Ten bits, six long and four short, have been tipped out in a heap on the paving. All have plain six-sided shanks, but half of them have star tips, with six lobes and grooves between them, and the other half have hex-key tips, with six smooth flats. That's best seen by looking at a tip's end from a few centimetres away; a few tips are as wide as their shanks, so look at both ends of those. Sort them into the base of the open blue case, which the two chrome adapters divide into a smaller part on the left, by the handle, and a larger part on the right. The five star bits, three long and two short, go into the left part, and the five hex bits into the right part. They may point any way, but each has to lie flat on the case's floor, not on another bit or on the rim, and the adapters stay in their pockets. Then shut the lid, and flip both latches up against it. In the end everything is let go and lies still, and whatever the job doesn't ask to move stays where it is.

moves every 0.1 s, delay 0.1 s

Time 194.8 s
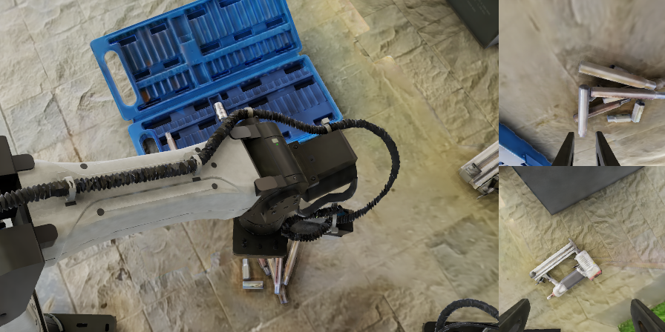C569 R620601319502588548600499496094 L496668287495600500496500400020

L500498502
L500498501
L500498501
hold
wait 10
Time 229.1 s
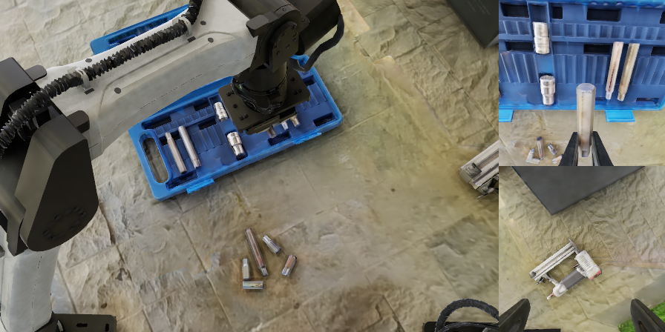C569 R620601319502588548600499496094 L498659329503600503589496545012

L502533506499505500490
L510531500501505499490
L513521501502505497490
L515511503503504496490
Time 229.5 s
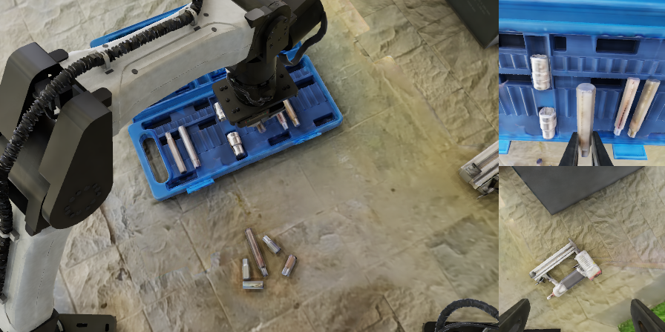C569 R620601319502588548600499496094 L495668329500600499589501545012

L515505504503504496490
L514503502502504497490
L513504501502504497490
L512503500502504497490
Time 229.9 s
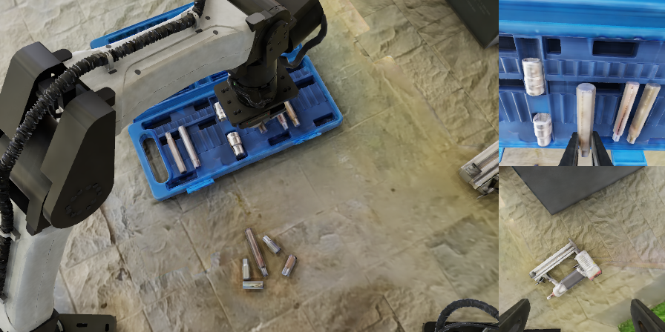C569 R620601319502588548600499496094 L496669330501600500590499544012

L511503500502504498490
L507502500501503498490
L503503500
hold
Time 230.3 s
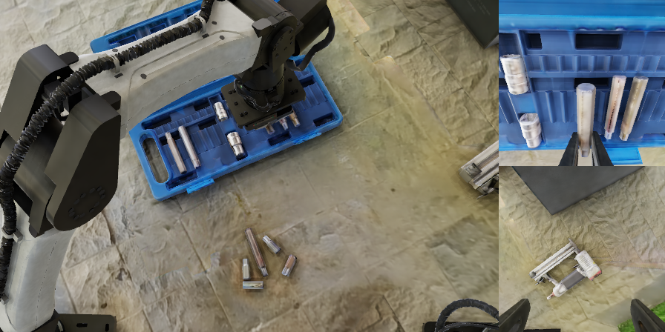C569 R620601319502588548600499496094 L499669330503600502591496541012

hold
hold
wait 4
L499504500
L499508500
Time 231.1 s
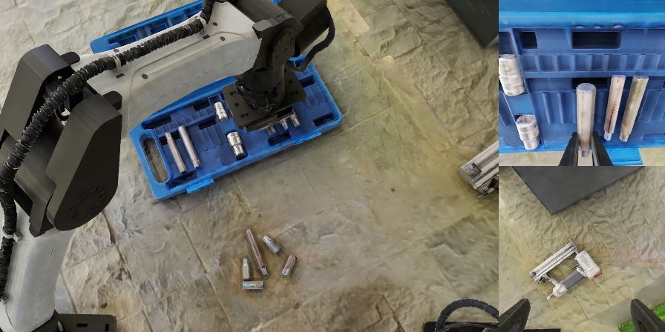C569 R620601319502588548600499496094 L499670330503600502591496541012

L500507500
L501504502
L501501503500500500514
L501500502500500500505
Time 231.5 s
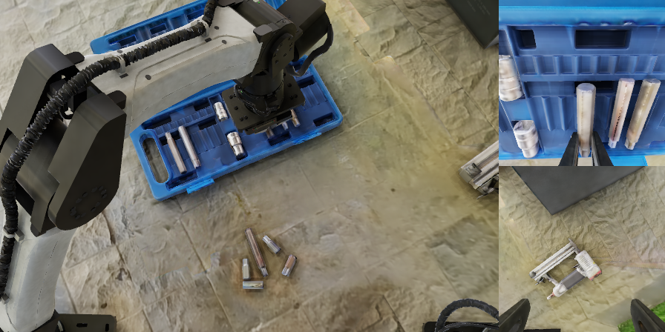C569 R620601319502588548600499496094 L499672330503600501591497541013

L501499502
L501498502
L501498502
L501498502
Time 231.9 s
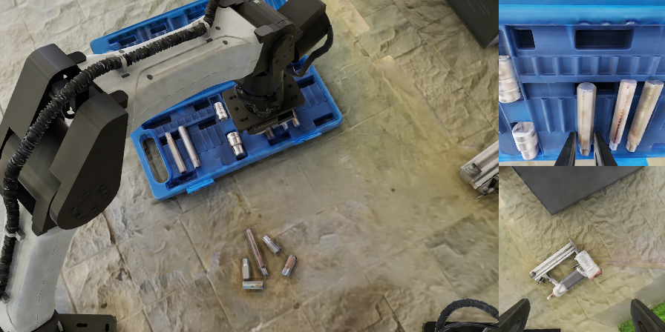C569 R620601319502588548600499496094 L499672330503600501591497541017

L502497502
L501487501
L500477500
L499463490499498501500
L497452479499496502500
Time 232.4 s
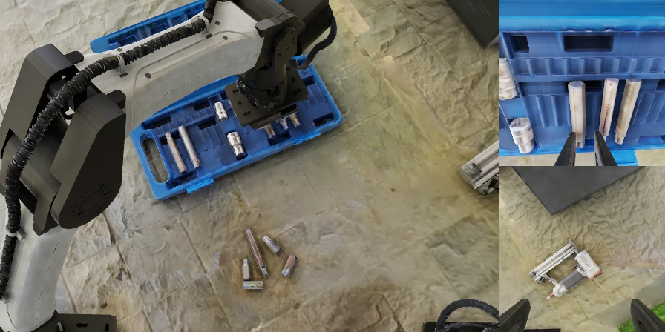C569 R620601319502588548600499496094 L500669331504600503591495541017

L497461454498491503500
L499468432498486503500
L500475419499482503500
L500482418500479503500
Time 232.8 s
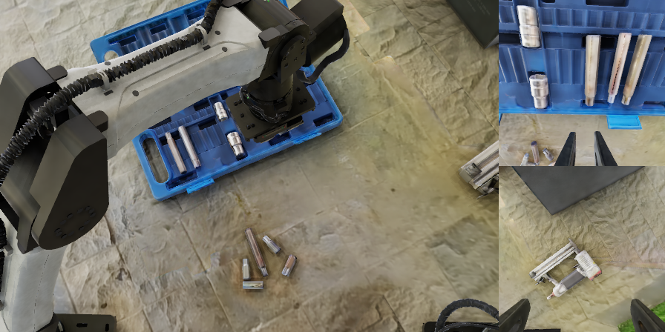C569 R620601319502588548600499496094 L501662318501600500589499545017

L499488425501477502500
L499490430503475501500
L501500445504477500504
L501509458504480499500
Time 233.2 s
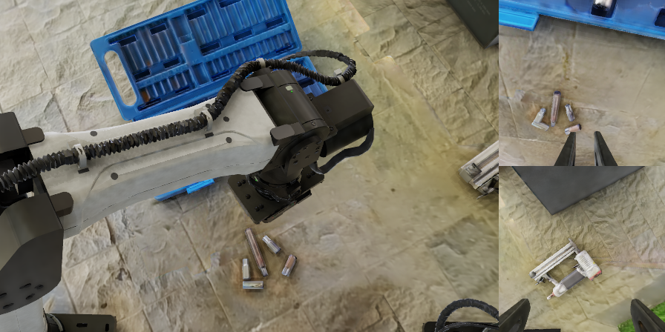C569 R620601319502588548600499496094 L501661289496600496580505559018

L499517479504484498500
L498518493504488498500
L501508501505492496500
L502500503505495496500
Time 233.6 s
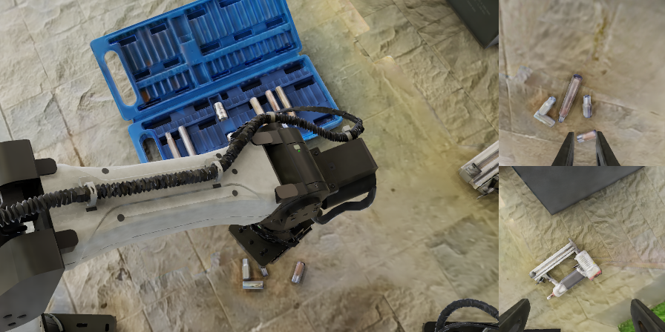C569 R620601319502588548600499496094 L501668283496600496573505568020

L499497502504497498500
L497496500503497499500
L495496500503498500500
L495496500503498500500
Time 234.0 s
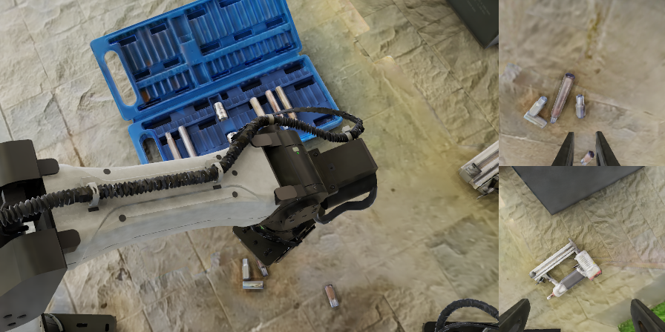C569 R620601319502588548600499496094 L502669284498600497573503569020

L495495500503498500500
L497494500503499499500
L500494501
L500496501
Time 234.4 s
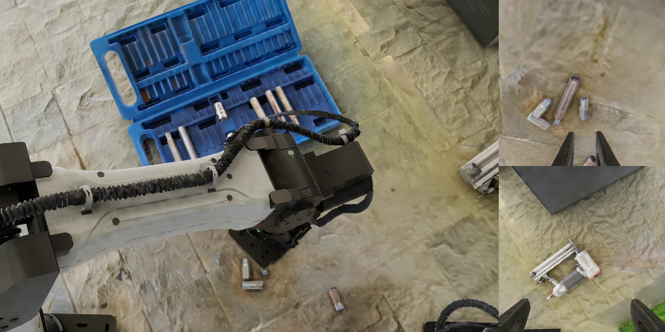C569 R620601319502588548600499496094 L501668284498600499571502570020

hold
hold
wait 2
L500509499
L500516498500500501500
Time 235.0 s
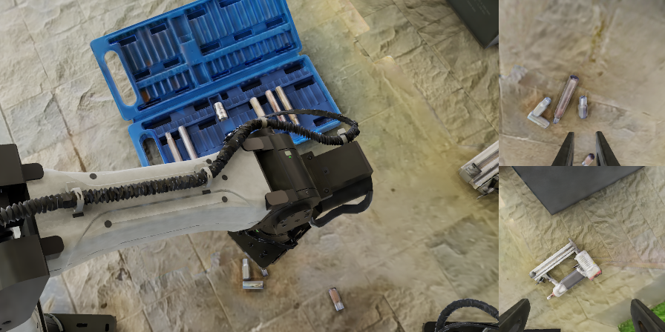C569 R620601319502588548600499496094 L501668284498600500571501570020

L501522498
L502525499
L502527500
L501529500
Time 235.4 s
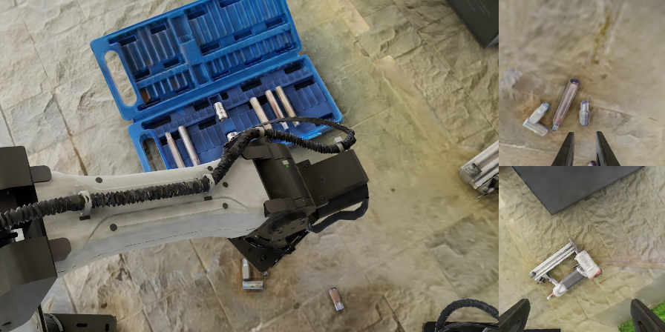C569 R620601319502588548600499496094 L501672283500600501571499570020

L501525500
L500519499
L500514499
L498513499499499503500
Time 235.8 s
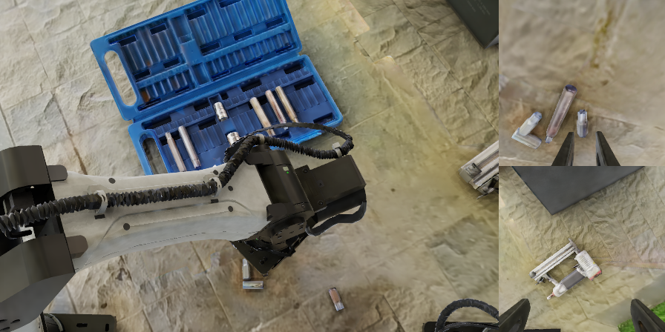C569 R620601319502588548600499496094 L502674284501600501571498570020

L497513499498499503500
L497513498498499504500
L497512498498500503500
L498508499
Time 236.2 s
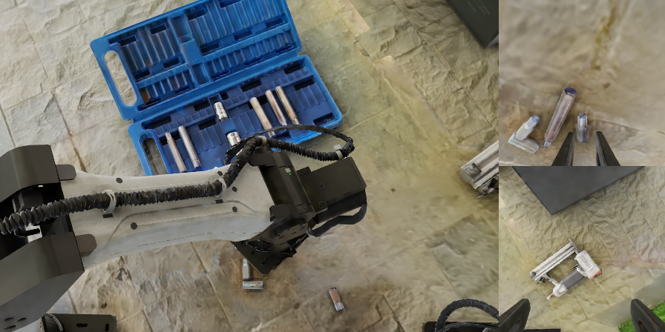C569 R620601319502588548600499496094 L501677283499600501571500570020

L500502500
hold
hold
L500500500500500500480
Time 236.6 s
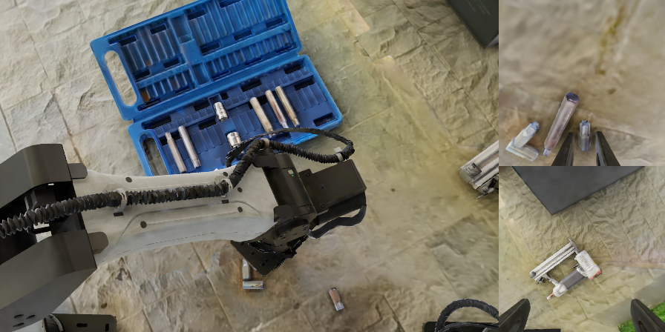C569 R620601319502588548600499496094 L501678283498600500571501571020

L500500500500500500480
L500500500500500500491
L500500500500500500491
L500500500500500500491
L500488500
L500475500
L499452502
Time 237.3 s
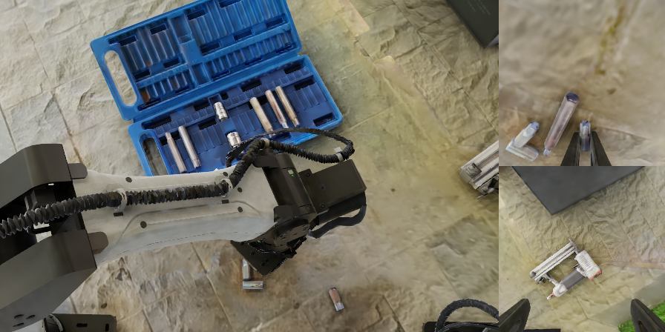C569 R620601319502588548600499496094 L501678283498600500571501571010

L498431503500501500491
L484432523500507499491
L466443542500513499491
L449464558499518501491
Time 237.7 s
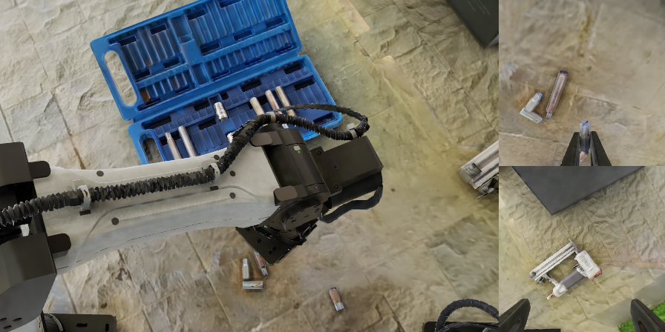C569 R620601319502588548600499496094 L503664287500600501573500569010

L445478564498522502491
L451483563498526500491
L457484562499529499491
L469505546499526499491
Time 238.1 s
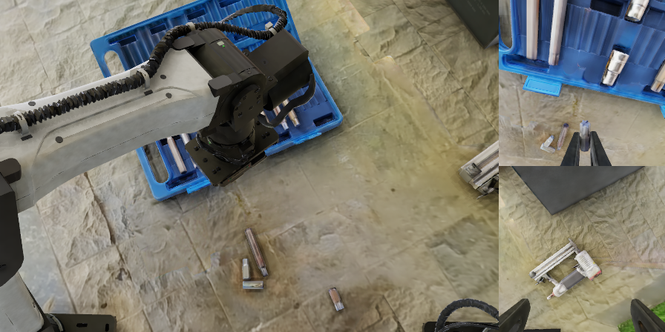C569 R620601319502588548600499496094 L487659310498600501581501559010

L479525529498521500491
L492532510498516500491
L502531501499511499491
L505518502501506497491
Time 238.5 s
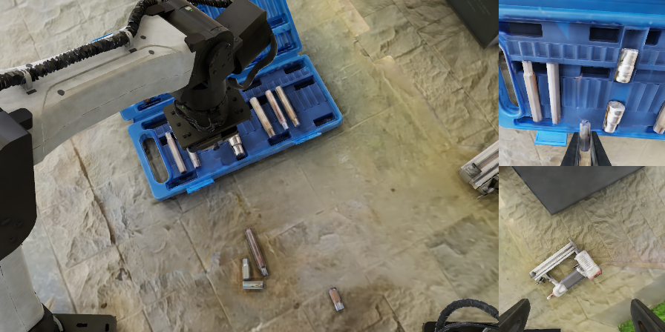C569 R620601319502588548600499496094 L478668319496600498590505544010

L506507504502504496491
L506500504502503496491
L505499503501502497491
L504499501
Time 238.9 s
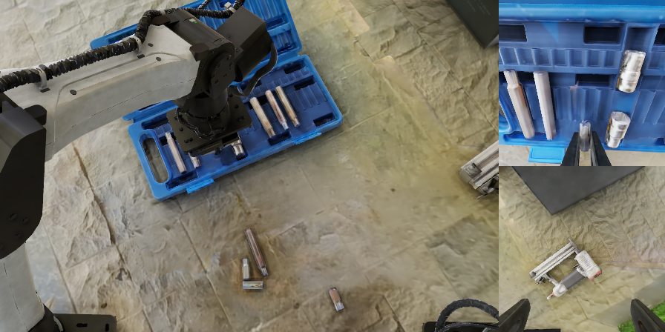C569 R620601319502588548600499496094 L479670320497600499591503542010

L503499500
L503499500
L502499500
hold
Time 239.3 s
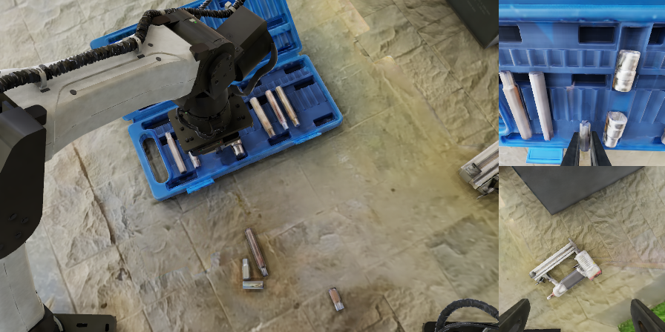C569 R620601319502588548600499496094 L480670320498600499591502541010

hold
hold
hold
hold
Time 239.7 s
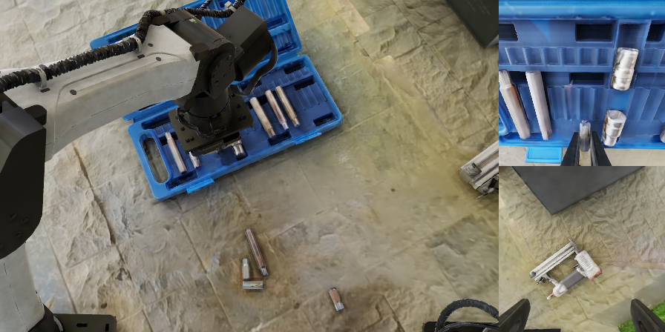C569 R620601319502588548600499496094 L480670320499600499591502541010

L500504500
L500508500
L500507500
L500505501
L501503501500500500514
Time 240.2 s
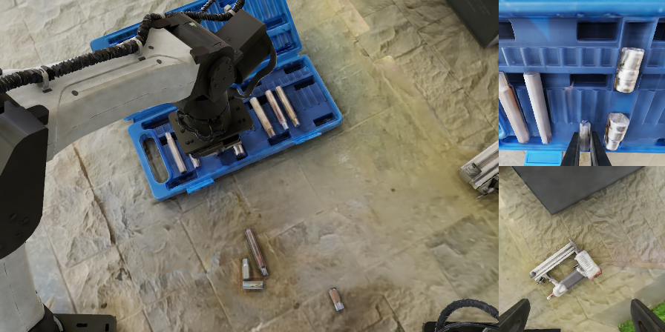C569 R620601319502588548600499496094 L480671320499600499591501541010

L500503501500500500507
L500503500
L499503500
L499503500
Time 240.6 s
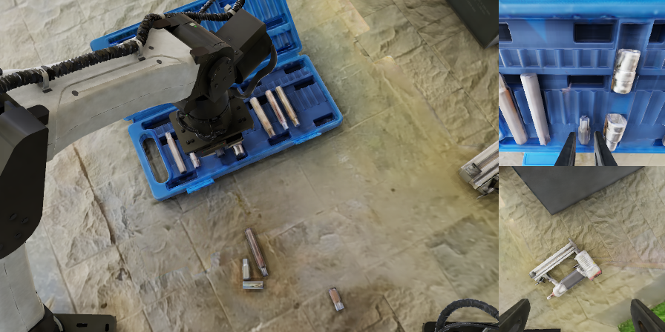C569 R620601319502588548600499496094 L480671320500600500591501541017

L499502500
L500502499
L500489499
L500475500
L505460486
L512447472500501500500
L521454447500503500508
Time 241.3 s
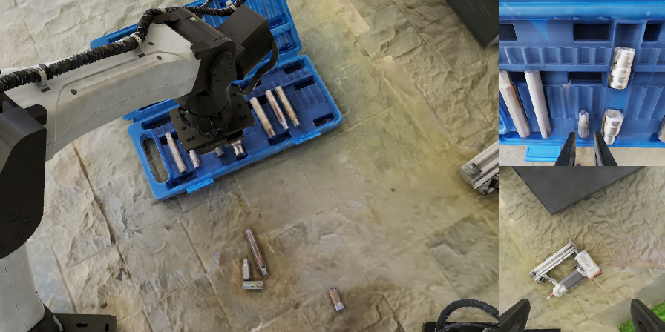C569 R620601319502588548600499496094 L481668319499600498591502540017

L528462429501503500508
L529476420501501500510
L524488417500499501506
L515508439500496501500
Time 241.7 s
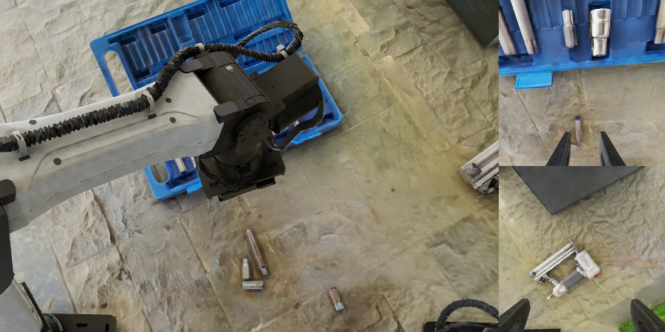C569 R620601319502588548600499496094 L491661297499600499595502531028

L510522461501494499500
L506531485502493497500
L507534500503493495500
L508529506503495495500
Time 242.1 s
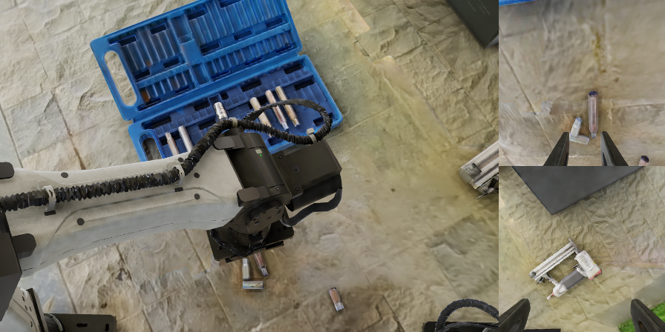C569 R620601319502588548600499496094 L492670283495600497595506531029

L507525508503496496500
L507513507502497497500
L507504506502497497500
L505499504502497497500
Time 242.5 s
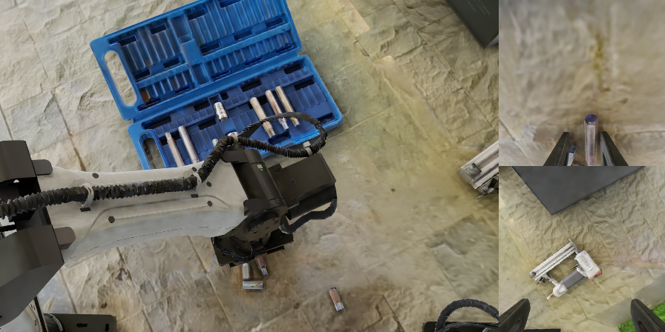C569 R620601319502588548600499496094 L493678284497600498595503532029

L503498503502497498500
L503498503502497498500
L503498504501497498500
L503498504501498498500
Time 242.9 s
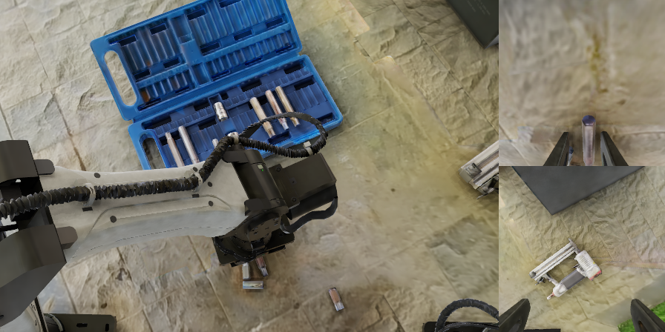C569 R620601319502588548600499496094 L493678284497600498594503533029

L502498503
L502498503
L501498503
L501498503
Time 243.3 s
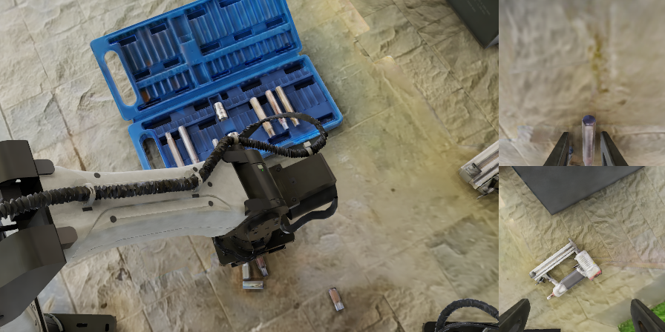C569 R620601319502588548600499496094 L493678283497600498594503534029

L501498503
L500498502
L498498499
L496498497
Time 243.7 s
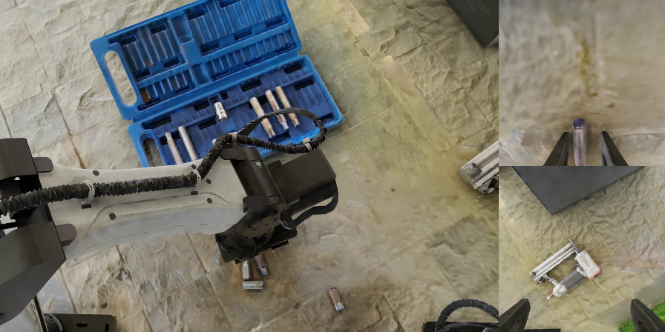C569 R620601319502588548600499496094 L495678285500600499594500535029

L496498497
L496498497500500502471
L496498497500500502471
L497498498500500502489
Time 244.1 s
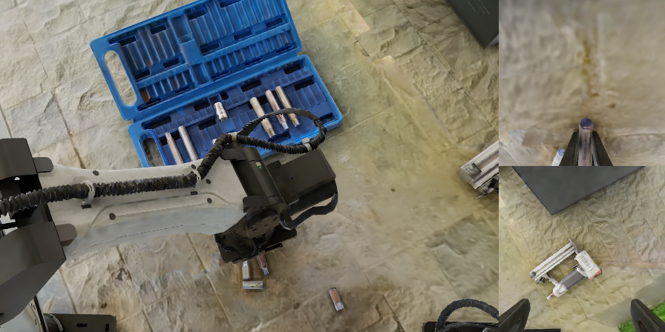C569 R620601319502588548600499496094 L494678285500600499594501535010

L498499499500500501491
L498499500500500501491
L498498500500500501491
L498488500
L499477500
